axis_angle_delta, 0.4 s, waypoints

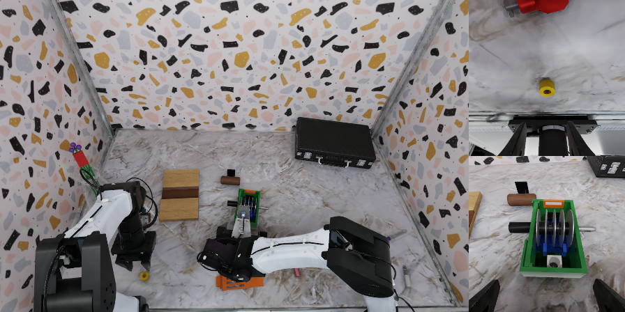R 258 33 76, 86 -12 -49, -13 -99 1, 97. L 145 319 72, -28 -2 -96, 3 -100 1, 43. Camera -136 88 848, 66 -4 -75, -2 -100 3

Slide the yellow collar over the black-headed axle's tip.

right position: 0.0 0.0 0.0; rotation: 0.86 -0.10 -0.49 0.1; gripper: 9.7
left position: -0.2 -0.2 -4.5; rotation: 0.37 -0.76 -0.53 1.8; gripper: 4.4
